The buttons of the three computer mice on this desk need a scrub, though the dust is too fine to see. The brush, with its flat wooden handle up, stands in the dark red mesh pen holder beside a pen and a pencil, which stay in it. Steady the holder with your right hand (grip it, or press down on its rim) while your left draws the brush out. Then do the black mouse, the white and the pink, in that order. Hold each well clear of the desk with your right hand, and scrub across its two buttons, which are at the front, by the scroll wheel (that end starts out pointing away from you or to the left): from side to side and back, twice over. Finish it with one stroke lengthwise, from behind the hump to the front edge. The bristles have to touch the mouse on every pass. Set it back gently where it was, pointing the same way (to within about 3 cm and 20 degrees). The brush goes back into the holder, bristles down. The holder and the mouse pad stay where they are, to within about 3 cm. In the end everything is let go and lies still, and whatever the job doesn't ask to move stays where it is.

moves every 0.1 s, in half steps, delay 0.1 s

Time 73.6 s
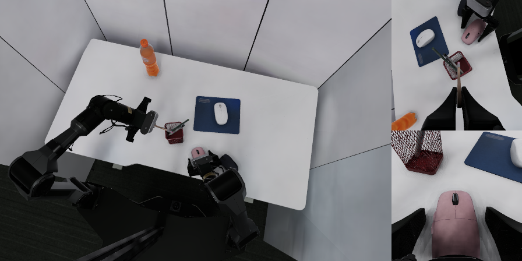C573 R504772302473562574593498536088 L460719321546589505460526412005

hold
hold
R501492498 L504504501
R501484496 L506510500
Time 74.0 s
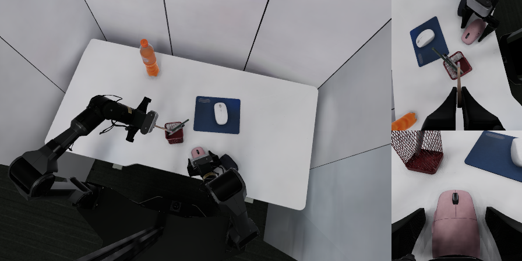C573 R504772302473562573593498536089 L461719321546589505460526412005

R505462491504500499500 L513524500499502502495
R509446484504500499500 L518538502
R519430479508502496500 L522552503498502506495
R528426473507504492500 L522562503498500508495
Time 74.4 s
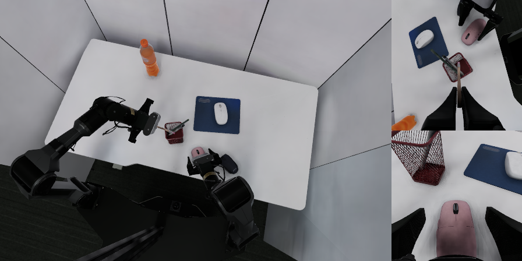C573 R504764302472559576593499536089 L463722321546589505459526412005

R540424469507508485500 L524564504497500510495
R548424467508512482500 L522566505497500510495
R545434452501510485500 L522564505498498508495
R539442437494506492500 L522566505498496508495
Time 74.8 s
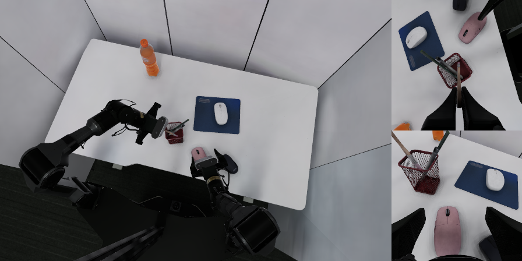C573 R510748299478554581595491531089 L466732321541591504456523413005

R520460427489498503500 L520560504498496508495
R502472423487490508500 L517554506498496506495
R493488439489488509500 L511542504
R490496455489488507500 L508534502
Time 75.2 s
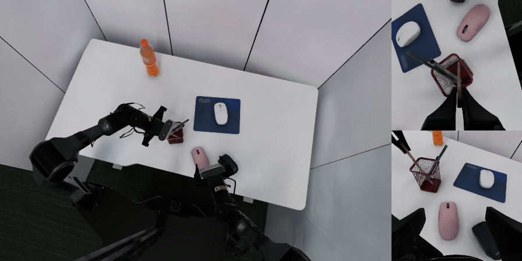C573 R512738289476555580595495531089 L469741321538592504456522413005

R494504473492492504500 L504524501
R497508484496494499500 L502518501
R499510489 L503512499
R501510492 L503508499
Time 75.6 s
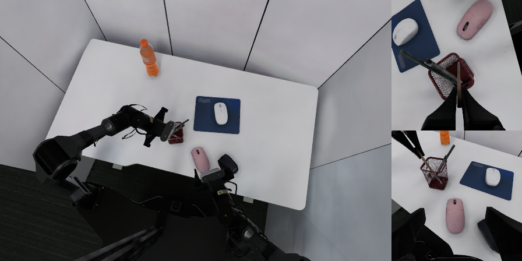C573 R511737285472556578594499535089 L470744322538593504456522413005

R502510492 L503506499
R502510494 L501506498
R502508494 L501506498
R501506496 L501504498
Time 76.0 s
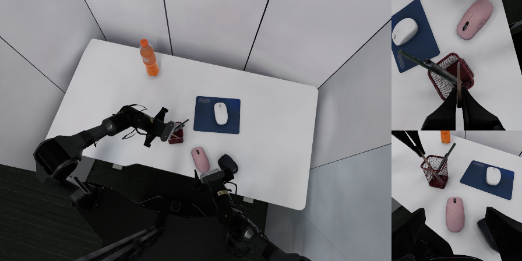C573 R511738285472557577593498536089 L470745322537593504456522413005

R501504498
hold
hold
hold
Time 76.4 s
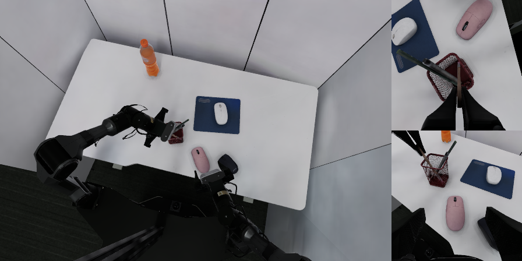C573 R511738284472557577593498536089 L470745321537593504456521413005

L500500500500500500535
L500500500500500500535
L500500500500500500525
L500500500500500500506
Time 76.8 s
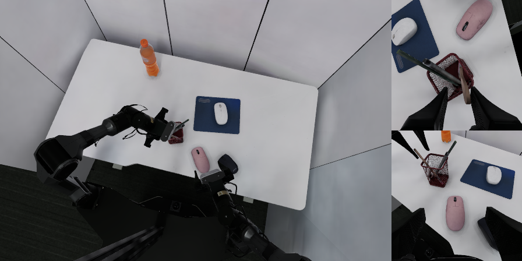C573 R511738284472557577593498536089 L470745321538593504456521413035

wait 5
L498496499
L496490501
L490476499
L484460499
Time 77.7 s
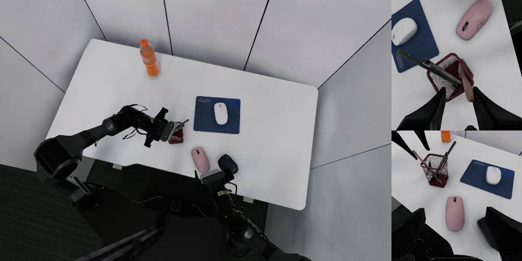C573 R511738284472557577593498536089 L470745321538593504456521413038

L477442499
L475430500
L469412505
L465398503505500497500
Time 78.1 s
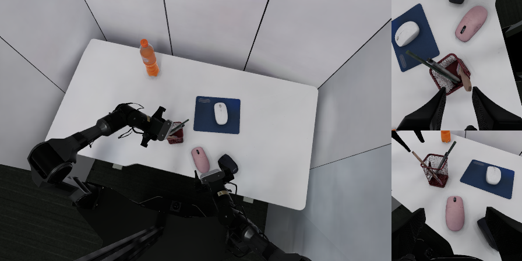C573 R511738284472557577593498536089 L468738320538592502456520412038

L463396503505500497500
L464402501507500498500
L470426501
L475446500
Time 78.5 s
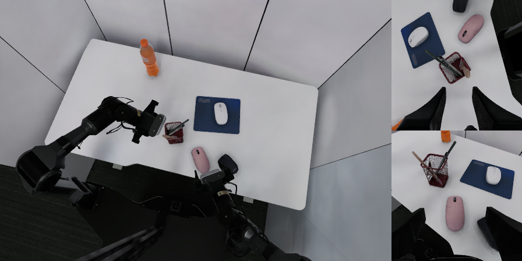C573 R511738284472557577593498536089 L464723320540592504456522413038

L482468503
L488480505
L490486505
L492486506
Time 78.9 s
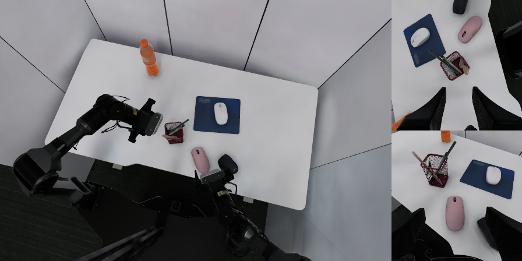C573 R511738284472557577593498536089 L462719319540592504456522413038

L492486506
L492486506
L492488504
L495494503
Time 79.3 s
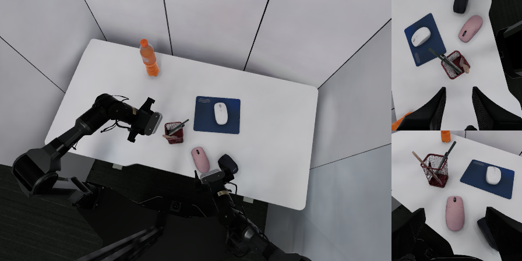C573 R511738284472557577593498536089 L462718320539592505456523413038

L497496501
hold
hold
hold
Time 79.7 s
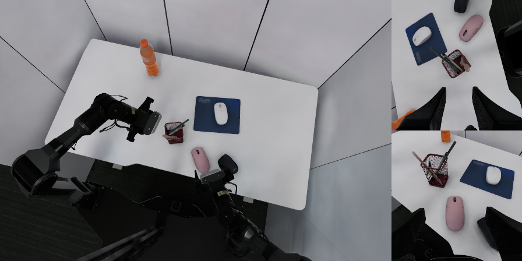C573 R511738284472557577593498536089 L461717320539592505456524413038

hold
hold
hold
hold
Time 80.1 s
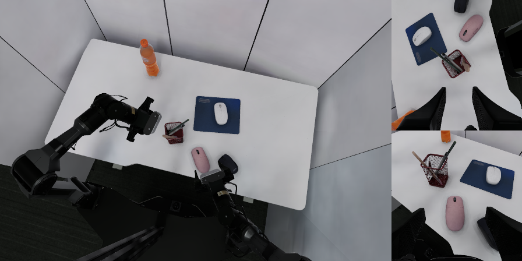C573 R511738284472557577593498536089 L461717320539592505456524413038

hold
hold
hold
hold
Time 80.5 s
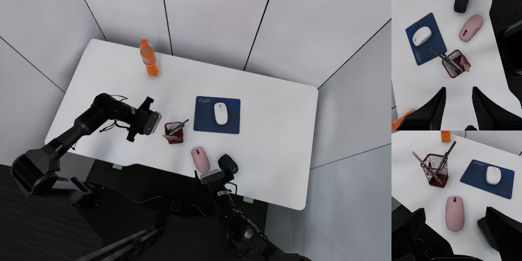C573 R511738284472557577593498536089 L461717320539592505456524413038

hold
hold
hold
hold
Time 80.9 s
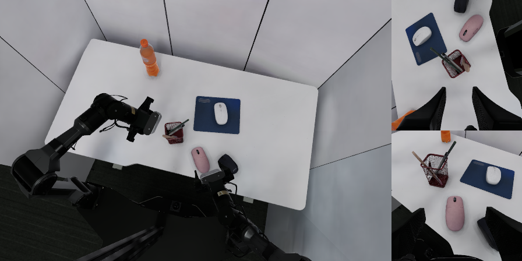C573 R511738284472557577593498536089 L461717320539592505456524413038

done
